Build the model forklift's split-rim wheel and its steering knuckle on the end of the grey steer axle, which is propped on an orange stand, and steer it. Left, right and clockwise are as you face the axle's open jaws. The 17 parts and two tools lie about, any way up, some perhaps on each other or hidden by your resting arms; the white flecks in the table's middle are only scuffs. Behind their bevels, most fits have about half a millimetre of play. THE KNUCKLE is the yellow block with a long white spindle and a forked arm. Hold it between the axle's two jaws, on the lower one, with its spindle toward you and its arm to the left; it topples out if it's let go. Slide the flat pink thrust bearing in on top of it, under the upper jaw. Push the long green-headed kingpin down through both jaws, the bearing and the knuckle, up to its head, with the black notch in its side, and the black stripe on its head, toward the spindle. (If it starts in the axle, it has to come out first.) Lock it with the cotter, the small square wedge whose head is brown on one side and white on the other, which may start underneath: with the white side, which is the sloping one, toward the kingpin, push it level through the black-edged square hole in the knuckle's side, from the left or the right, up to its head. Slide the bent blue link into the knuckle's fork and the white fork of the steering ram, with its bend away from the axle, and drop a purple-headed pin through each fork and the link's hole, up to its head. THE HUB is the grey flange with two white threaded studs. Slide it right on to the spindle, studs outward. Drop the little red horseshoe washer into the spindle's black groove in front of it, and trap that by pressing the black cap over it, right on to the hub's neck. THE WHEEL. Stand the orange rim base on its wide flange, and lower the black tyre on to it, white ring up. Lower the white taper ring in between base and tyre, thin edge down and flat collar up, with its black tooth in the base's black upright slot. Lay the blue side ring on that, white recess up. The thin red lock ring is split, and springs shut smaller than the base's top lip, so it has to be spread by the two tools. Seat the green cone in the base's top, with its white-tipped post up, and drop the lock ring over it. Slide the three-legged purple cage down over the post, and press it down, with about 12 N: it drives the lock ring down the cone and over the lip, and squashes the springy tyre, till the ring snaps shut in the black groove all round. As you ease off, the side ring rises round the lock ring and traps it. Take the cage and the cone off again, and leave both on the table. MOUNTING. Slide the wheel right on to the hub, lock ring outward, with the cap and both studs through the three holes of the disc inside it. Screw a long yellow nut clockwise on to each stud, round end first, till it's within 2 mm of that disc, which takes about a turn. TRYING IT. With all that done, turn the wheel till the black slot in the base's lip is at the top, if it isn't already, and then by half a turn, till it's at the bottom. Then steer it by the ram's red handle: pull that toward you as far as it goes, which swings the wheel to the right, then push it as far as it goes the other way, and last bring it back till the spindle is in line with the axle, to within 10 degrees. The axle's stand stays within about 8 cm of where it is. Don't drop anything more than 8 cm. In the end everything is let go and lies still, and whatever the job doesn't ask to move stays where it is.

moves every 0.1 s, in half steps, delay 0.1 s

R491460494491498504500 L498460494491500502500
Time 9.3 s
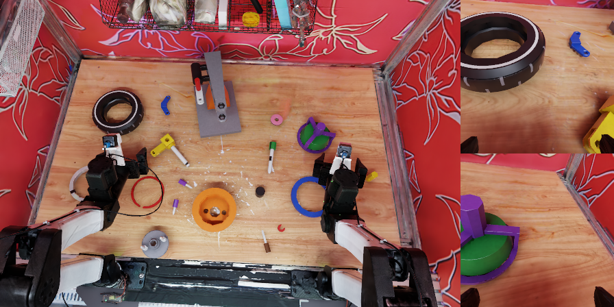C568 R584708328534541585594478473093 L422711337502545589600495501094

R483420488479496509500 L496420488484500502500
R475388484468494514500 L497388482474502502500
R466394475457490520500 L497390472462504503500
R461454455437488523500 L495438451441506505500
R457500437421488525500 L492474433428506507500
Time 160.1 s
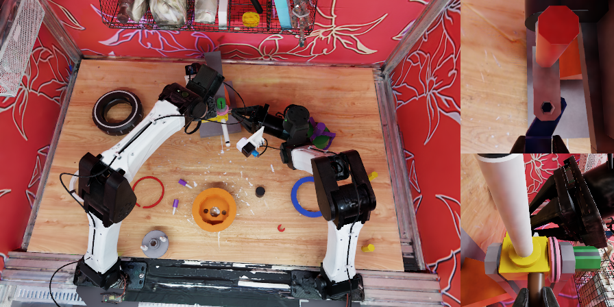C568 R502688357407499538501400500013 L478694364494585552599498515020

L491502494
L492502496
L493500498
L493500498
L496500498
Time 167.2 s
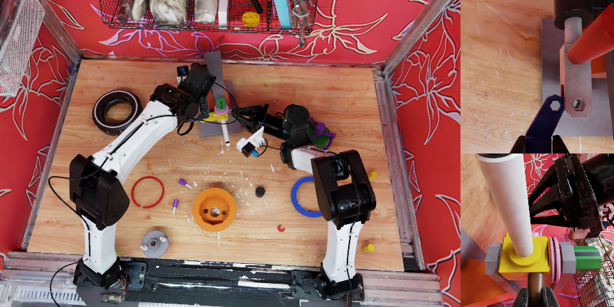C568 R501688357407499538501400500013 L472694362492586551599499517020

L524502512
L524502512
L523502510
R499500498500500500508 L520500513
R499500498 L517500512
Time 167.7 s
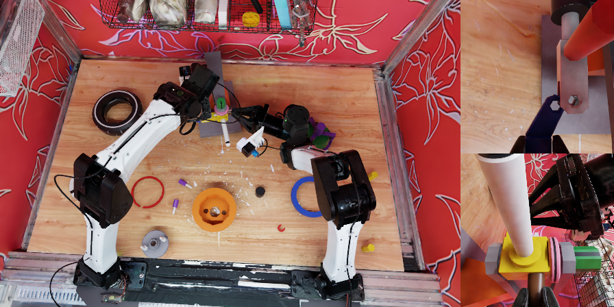C568 R501688357407499538501400500013 L474694362490586549598501517020

L514500515
L511500514
L510500513
L506500508
L503500508
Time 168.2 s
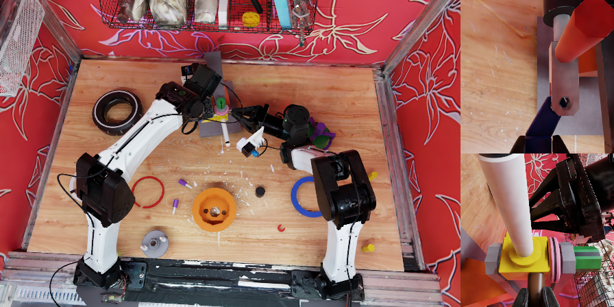C568 R501688357407499538501400500014 L475694363491586550598500517020

L502500506
L501500504
hold
hold
hold
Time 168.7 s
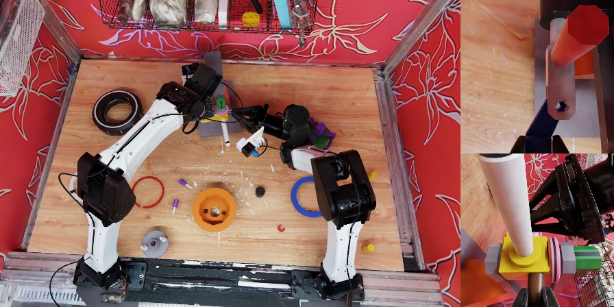C568 R501688357407499538501400500014 L476694363492586551598499517020

L490500500
L482500499
L482502499
L480502493
L470502487
L465502484495500504500
L459502483494500505500
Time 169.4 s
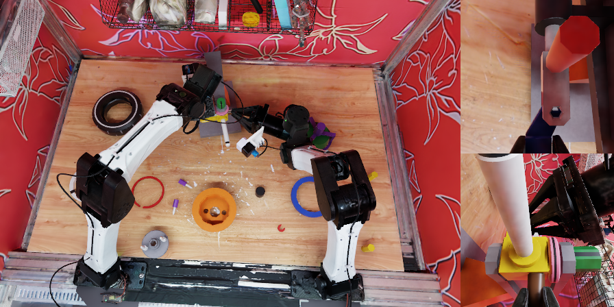C568 R501688357407499538501400500014 L476694364494584553598497517020

L454502482492500506500
L453502481490500507500
L459502479490502507500
L464502479492502506500
L464502479493500508500
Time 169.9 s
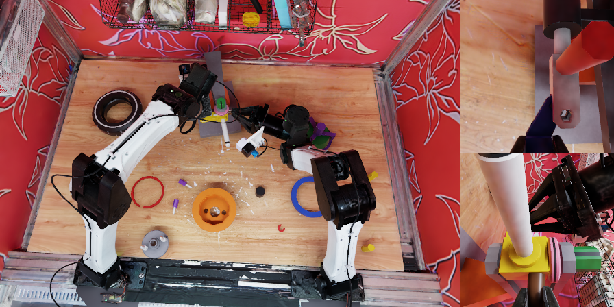C568 R501688357408499538501400500014 L474694365494584553598496517020

L466502478492500506500
L467502480490500507500
L467502480490500507500
L473502481492500506500
L483502481494502505500
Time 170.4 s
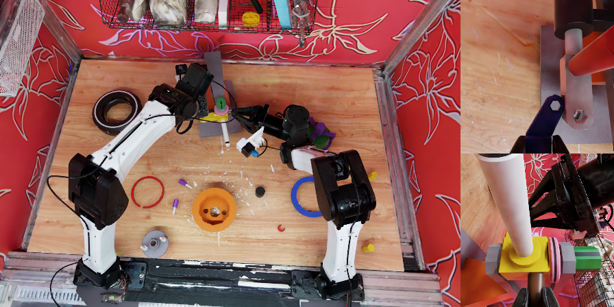C568 R501688357408499538501400500013 L471695364493585552598497518020

L496496488
L506488498
L508490501
L507494502
L507496502
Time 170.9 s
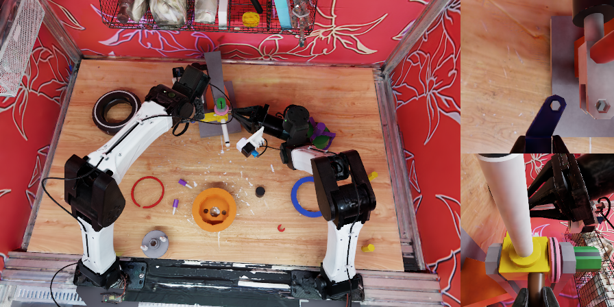C568 R501688357408499538501400500014 L469695362491586550599500517020

L505496504
L505496504
L505496504
L504496505
L504496505
L504496505
L504496505
L502496503
L501496504
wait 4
